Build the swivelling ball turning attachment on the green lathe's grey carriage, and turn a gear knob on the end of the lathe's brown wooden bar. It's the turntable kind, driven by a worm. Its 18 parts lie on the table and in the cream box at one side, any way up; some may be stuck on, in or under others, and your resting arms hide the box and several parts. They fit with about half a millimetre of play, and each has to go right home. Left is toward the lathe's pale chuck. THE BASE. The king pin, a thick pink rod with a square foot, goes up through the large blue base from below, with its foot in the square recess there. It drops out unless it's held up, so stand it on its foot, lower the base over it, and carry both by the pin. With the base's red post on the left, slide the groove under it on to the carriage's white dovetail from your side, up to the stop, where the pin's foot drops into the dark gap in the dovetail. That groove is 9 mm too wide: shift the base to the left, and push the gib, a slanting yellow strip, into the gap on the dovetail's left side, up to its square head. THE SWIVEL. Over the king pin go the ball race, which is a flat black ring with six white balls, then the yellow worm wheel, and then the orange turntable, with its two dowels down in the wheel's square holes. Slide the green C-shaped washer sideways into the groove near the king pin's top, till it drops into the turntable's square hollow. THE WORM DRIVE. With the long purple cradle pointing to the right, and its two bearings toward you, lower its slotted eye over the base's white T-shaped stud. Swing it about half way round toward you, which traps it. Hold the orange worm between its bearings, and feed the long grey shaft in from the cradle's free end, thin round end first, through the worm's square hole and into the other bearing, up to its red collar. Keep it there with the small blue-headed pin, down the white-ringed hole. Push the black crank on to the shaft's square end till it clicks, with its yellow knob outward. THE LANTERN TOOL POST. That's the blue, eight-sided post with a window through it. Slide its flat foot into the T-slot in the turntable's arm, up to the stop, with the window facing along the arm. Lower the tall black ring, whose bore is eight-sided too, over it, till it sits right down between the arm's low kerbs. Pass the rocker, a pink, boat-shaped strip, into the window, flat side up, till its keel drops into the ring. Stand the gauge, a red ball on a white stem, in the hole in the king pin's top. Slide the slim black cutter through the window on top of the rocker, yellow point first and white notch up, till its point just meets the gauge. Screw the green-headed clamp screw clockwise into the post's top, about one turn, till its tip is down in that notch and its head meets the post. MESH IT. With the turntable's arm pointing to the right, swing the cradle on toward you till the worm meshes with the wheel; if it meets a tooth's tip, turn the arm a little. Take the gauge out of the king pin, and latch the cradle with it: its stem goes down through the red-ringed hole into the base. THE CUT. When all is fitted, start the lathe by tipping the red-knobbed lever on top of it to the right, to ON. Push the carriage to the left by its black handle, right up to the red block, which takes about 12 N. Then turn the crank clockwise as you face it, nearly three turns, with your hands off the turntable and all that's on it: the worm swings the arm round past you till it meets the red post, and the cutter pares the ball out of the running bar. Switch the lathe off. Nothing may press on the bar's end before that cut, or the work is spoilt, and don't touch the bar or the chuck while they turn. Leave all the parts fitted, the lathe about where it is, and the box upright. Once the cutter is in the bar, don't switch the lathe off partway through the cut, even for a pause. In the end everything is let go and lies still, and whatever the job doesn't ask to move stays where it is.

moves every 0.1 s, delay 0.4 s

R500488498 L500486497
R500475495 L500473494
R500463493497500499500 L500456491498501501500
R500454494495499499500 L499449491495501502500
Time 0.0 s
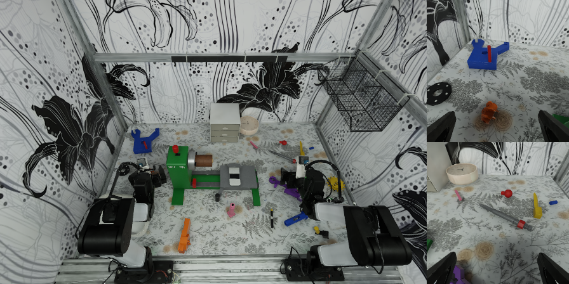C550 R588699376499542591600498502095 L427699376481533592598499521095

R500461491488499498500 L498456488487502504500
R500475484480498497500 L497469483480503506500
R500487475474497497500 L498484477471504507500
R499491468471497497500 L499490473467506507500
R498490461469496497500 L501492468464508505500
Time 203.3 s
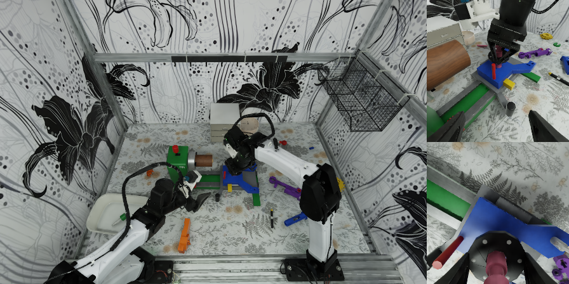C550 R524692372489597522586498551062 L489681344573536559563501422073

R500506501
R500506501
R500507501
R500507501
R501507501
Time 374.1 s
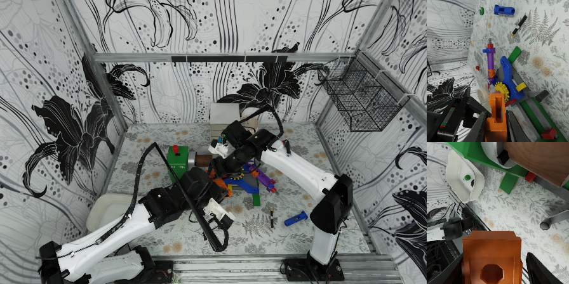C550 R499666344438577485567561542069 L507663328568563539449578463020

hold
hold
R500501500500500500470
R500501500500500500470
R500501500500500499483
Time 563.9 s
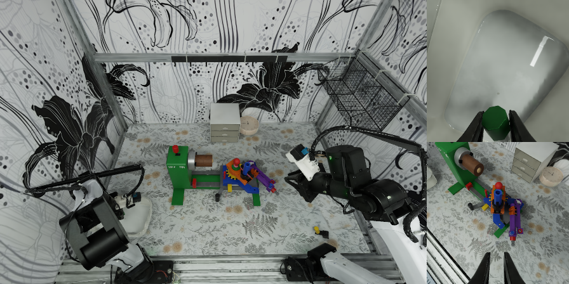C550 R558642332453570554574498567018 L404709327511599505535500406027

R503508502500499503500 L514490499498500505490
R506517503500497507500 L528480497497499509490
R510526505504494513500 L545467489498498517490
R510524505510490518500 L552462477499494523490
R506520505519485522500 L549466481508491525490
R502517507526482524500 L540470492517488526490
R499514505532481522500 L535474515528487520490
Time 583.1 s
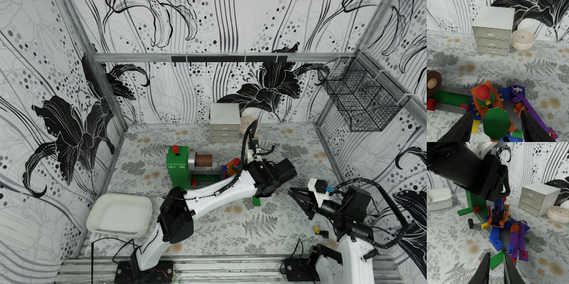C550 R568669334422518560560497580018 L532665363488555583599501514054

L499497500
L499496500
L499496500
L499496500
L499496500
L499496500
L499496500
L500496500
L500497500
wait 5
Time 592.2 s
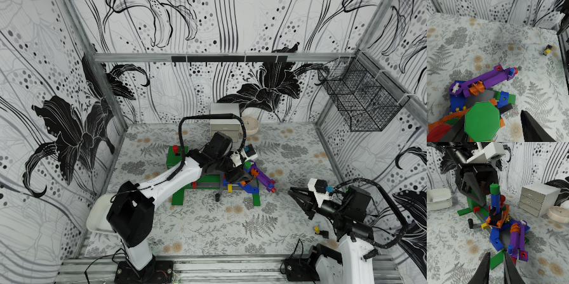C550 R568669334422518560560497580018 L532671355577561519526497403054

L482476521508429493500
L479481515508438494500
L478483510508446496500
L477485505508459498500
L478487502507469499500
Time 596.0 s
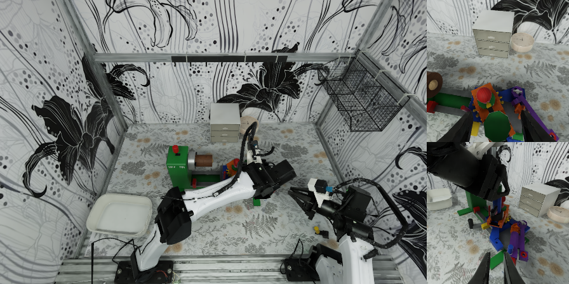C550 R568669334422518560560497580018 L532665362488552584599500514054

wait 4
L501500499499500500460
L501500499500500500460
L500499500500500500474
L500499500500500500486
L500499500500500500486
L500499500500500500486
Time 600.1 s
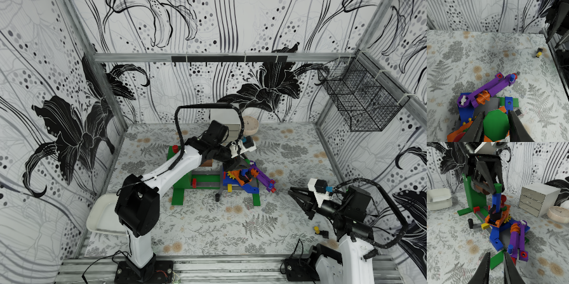C550 R568669334422518560560497580018 L531666360583555499500499400025

L501504495502517493490
L500500500500500500490
L500500500500500500490
hold
L499500502
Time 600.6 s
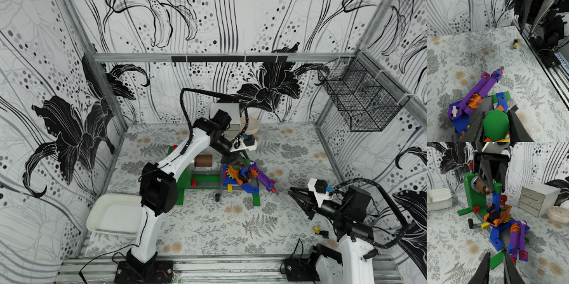C550 R568669334422518560560497580018 L530665360578557473470496405025

L499500502
L499500502500500500514
L499500502500500500511
L499500502500500499508
L501499502
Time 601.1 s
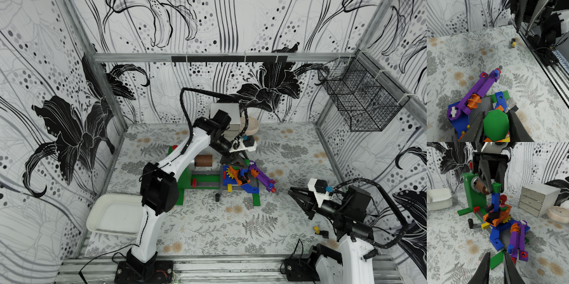C550 R568669334422518560560497580018 L530665360577557472469496405025

hold
hold
L495495503
L488490505
L481486507
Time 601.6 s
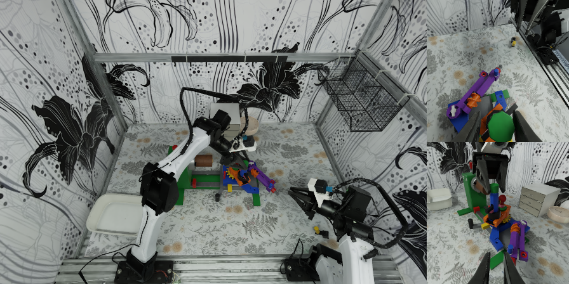C550 R568669334422518560560497580018 L530666359577558472469496405036

L478488507
L484497503496501501500
L492506499494501501500
L498513496492502502500
L500514497493501501500
L502513498493501501500
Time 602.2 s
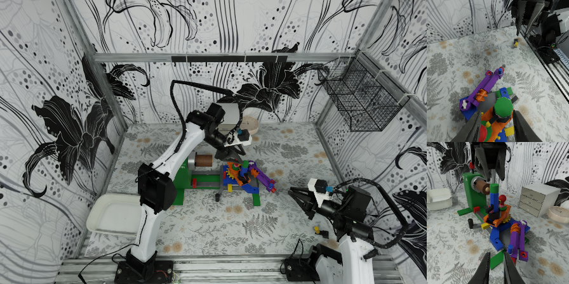C550 R568669334422518560560497580018 L525658363578557476469503405036

L502511498494501500500
L502510498495501500500
L501507499496501500500
L500504498
hold
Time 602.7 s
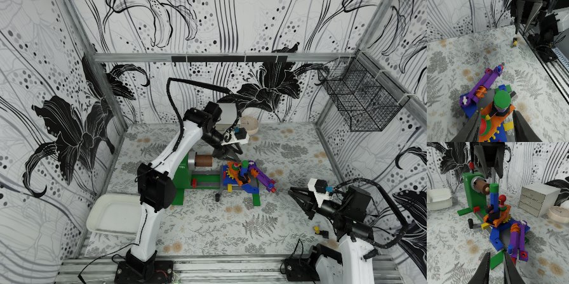C550 R568669334422518560560497580018 L523658363578558475469501405036

hold
hold
hold
R494497507490501498500 L498494492507494508500
R488494514480502496500 L495489483514489516500
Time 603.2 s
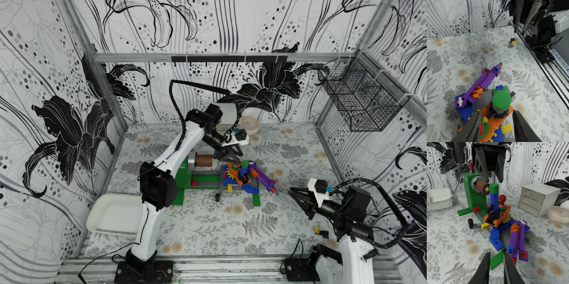C550 R568669334422518560560497580018 L523660362578556472468497405036

R478490522468505492500 L494483477523478519500
R475489529460511488500 L495469479533471516500
R472493532458518483525 L492470488535462506500
R473496534459525479525 L493476503535456497500
R472498533466531474513 L490485512530451486500
R473497533472534470500 L489483516528449476500
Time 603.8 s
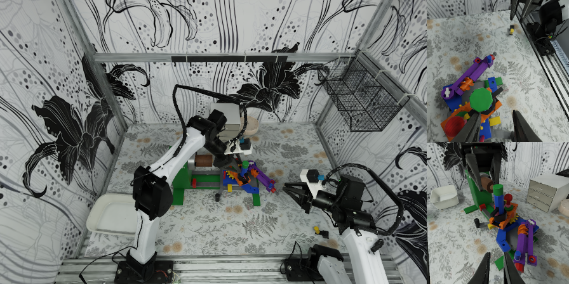C550 R561665337420531551556508582018 L522663353569570480475496403036

R475497530482533469500 L486478514525448465500
R479497528489532469500 L485469511523449455500
R487501521495528473500 L486466511519452448500
R491501515499524476500 L486466510515456444500
R503502509501518483500 L487465510511462446500
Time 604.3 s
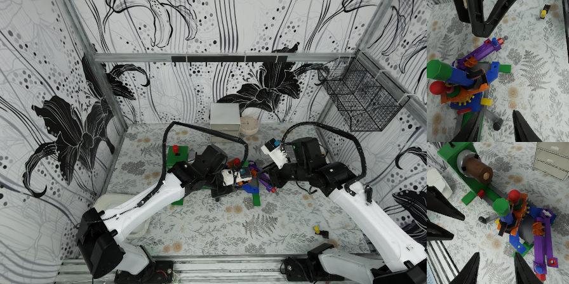C550 R540658348442571539571522566042 L516669338564572527515523404036

R510500507502513489500 L485463509508468449500
R513501505502510493500 L489454512508475458500
R510499505502507496500 L492450514507482467500
R506497505502505497500 L494451514507486476500
R504497505502504498500 L494460512506490482500
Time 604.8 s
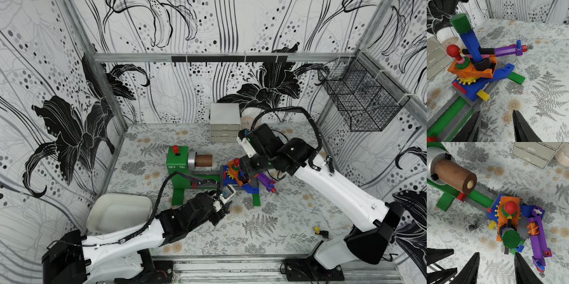C550 R528657353472586543587504549042 L511679331566542562561519423036

R502497504502502499500 L494467509505491486500
R501500503 L494470508505492487500
R500501502 L495474507505493490500
L497481505504495493500
L498489503502498496500
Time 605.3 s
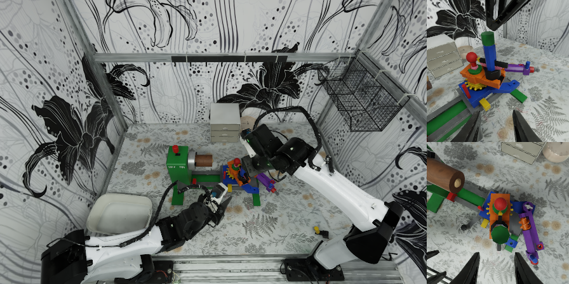C550 R531657354479586546590500543042 L510674333565525572573506432036

L500495501
L501497500
hold
hold
hold
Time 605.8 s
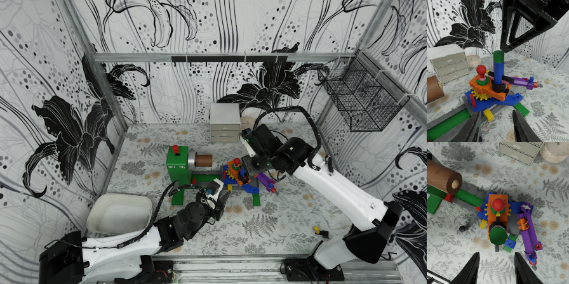C550 R531657354480586546591499542042 L509668335562516577578501437036

R497509506
R495519511
R492528515500500500485
R492534518499500499485 L501502499
R496523516500495500491 L501503499
R500511511501490501500 L500503499
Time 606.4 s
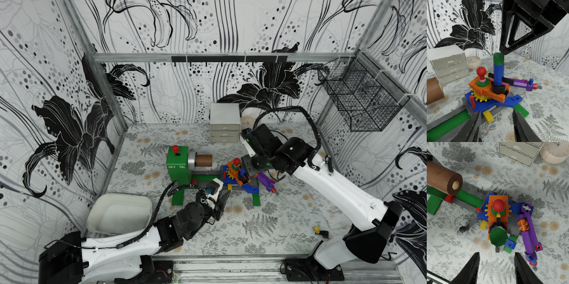C550 R531657355479586547591499542042 L509667335562515577578501437036

R504502508502482501500 L500503500
R506499506502475501500 L500502500
R509498506502469500500
R511497506502465500500
R510496506502461500500
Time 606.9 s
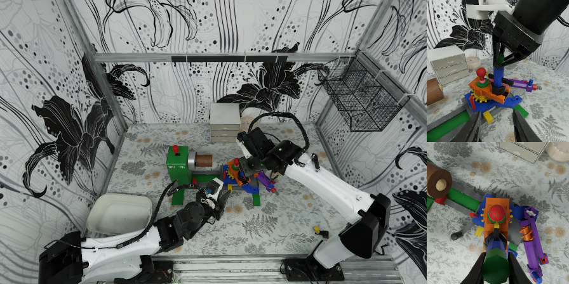C550 R530667360479587545589498546028 L509667335562515577578501437036

R508496507502458500500
R505497507502457500500
R503498506501456500500
R501498503501458500500
R501498502500461501500
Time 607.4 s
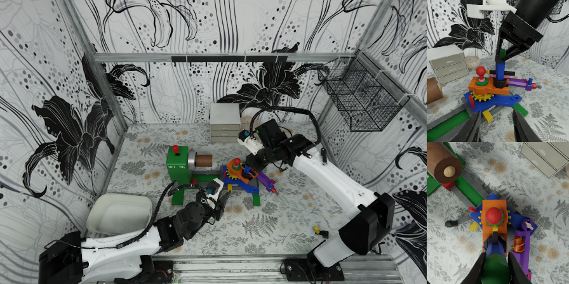C550 R535667365464587535569499573028 L509667335563515576577501436036

R500499498499467501500
R500499495499472502500
R499499492498481502500
R500499490498488502500
R500499490497493502500
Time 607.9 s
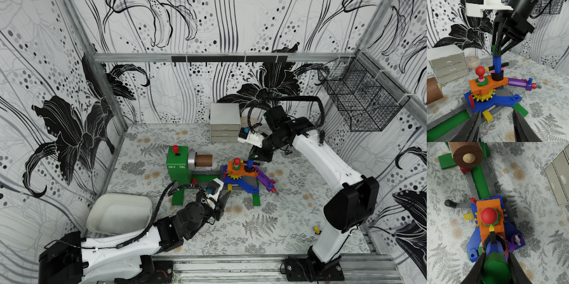C550 R537667372454587517530497595028 L509667335563515576577501436036

R500499492497496503500
R500498493496497503500
R500498493496498503500
R499499494496499502500
R499500495497499502500
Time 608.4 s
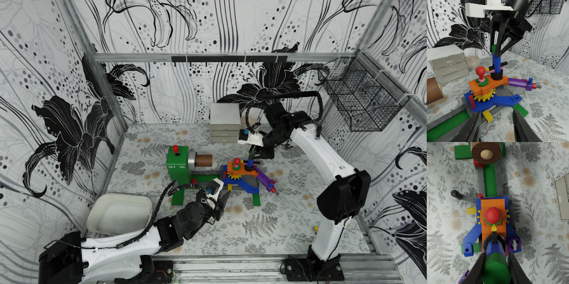C550 R537667372452587509512496599028 L509667335563515576577501437036

R499501497
R499501498
hold
hold
hold
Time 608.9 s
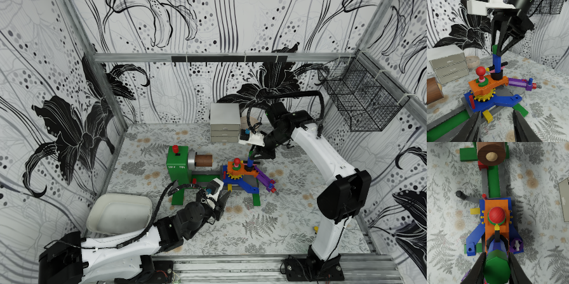C550 R537666371450586507510498599028 L509667335563515576577501437036

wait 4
R500501499499500500515
R500501499499500500515
R500501500500500499509
hold
hold
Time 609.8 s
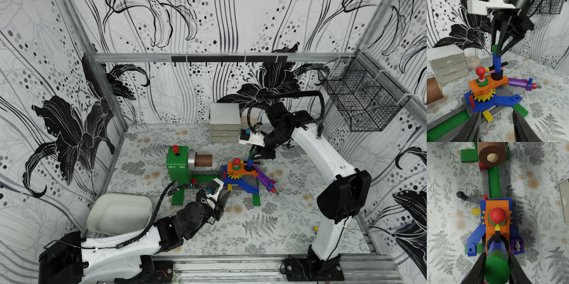C550 R537666371449586506510499600031 L509667335563515576577501437036

R501500502
R506490501
R512480500
R517472499
R521469497
R517480495
R509492493
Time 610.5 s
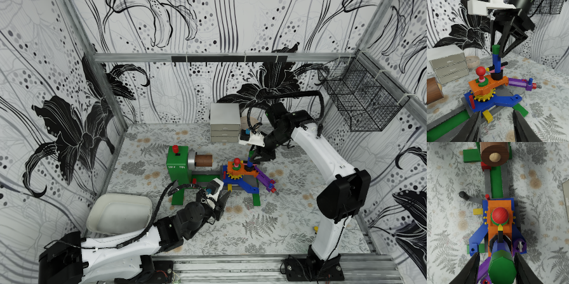C550 R537666370449586505509500600042 L509667335563515576577501437036

R504501494497499499500
R502502496
R501501498
hold
hold
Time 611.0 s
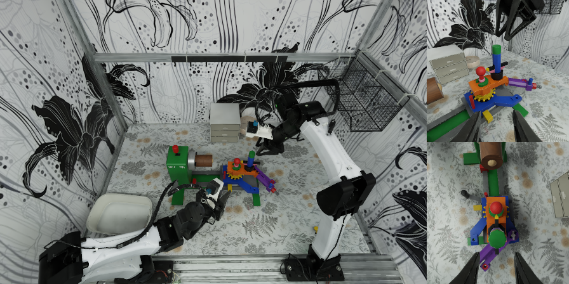C550 R542656371449586507510498599042 L509667335563515576577501437036

hold
R511508495492505503500
R521515490484510505500
R533526482474518509500
R538527476469523513500
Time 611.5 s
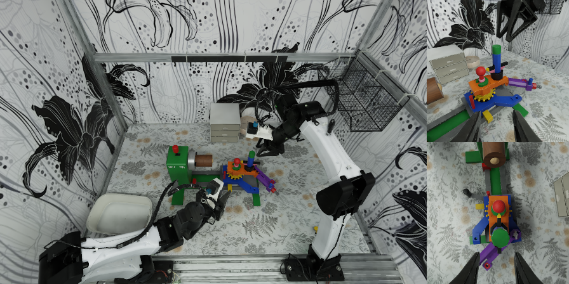C550 R543657370450586506510499600042 L509667335563515576577501437036

R537531471466527516500
R534530471466529519500
R529532472469529521500
R525536475472529522500
R519533478477526520500
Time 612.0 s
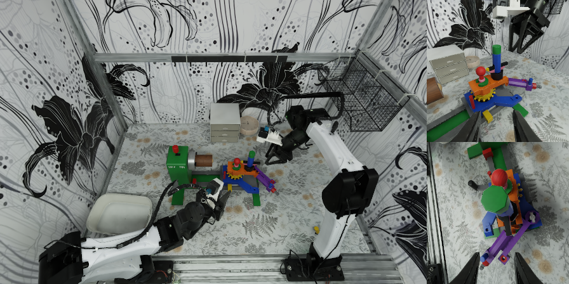C550 R555670366444582491527528592042 L509667335563515576577501437036

R514529481482523518500
R508521485487519515500
R506518486489517513500
R502510493493511509500
R500503498497507505500
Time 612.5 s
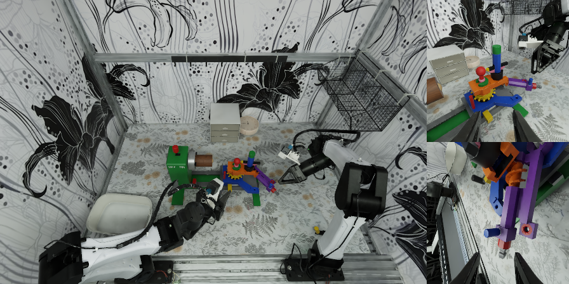C550 R569688352422560484544572554042 L509667335563515576577501437036

R498499502499503503500
R498498500499502502500
R498498498498501502500
R498499498
R498499498
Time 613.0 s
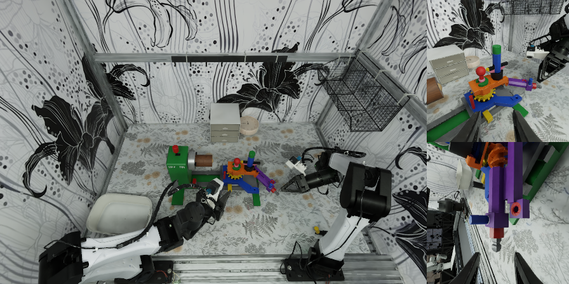C550 R571694348413549492543582538042 L509667335563515576577501437036

R499499498
R499500498
R499500498
R499500498
R499500498
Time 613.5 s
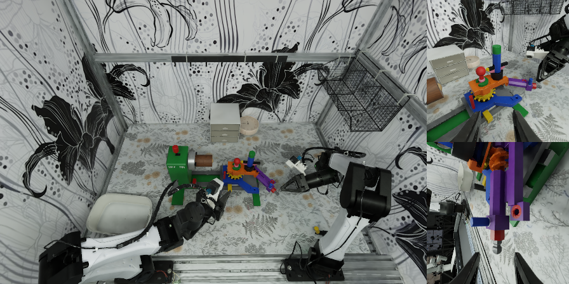C550 R571694348413548493542582538042 L509667335563515576577501437036

hold
hold
hold
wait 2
R493504500
R488507500
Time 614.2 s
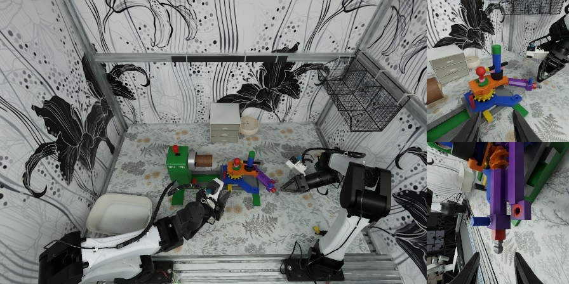C550 R571694348412547493542583537042 L509667335563515576577501437036

R485509501
R486508504503500499500
R490504506505500499500
R493502507506501499500
R493501507506500499500
R492501506506500499500
R491500506507500499500
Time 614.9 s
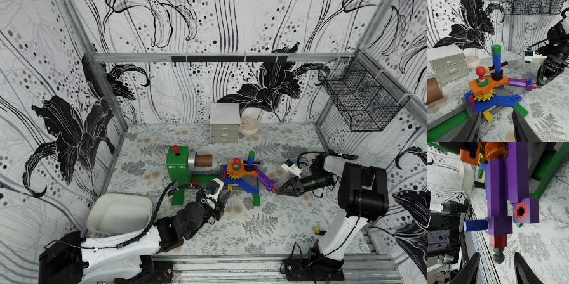C550 R567697346412546490541585532042 L509667335563515576577501437036

R491500505507500499500
R494498506507500499500
R496495507508500499500
R498494507508500499500
R499494506508500499500
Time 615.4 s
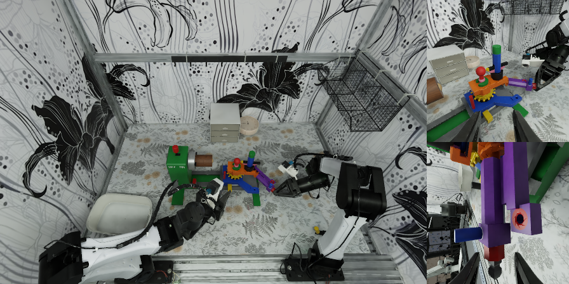C550 R564699346412546490541586531042 L509667335563515576577501437036

R499494506508499499500
R499494505508499499500
R499495505507499499500
R499497504505500499500
R500499502
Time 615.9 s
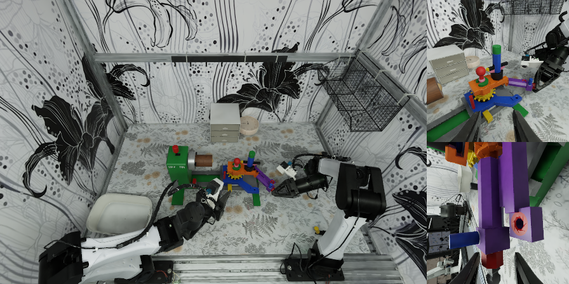C550 R562700346412546490541586530042 L509667335563515576577501437036

hold
hold
hold
hold
hold
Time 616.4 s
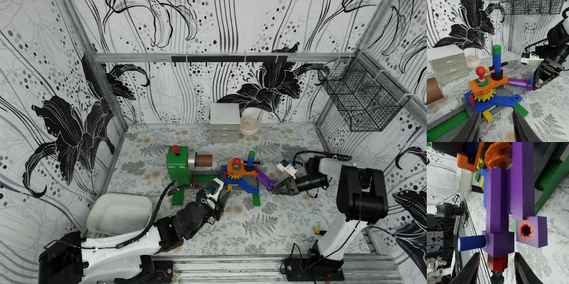C550 R562699347412548493542583537042 L509667335563515576577501437036

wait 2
R500500500500500500466
R500500500500500500466
R500500500500500500483
R500500500500500500489
R500500500500500500489
R500500500500500500489
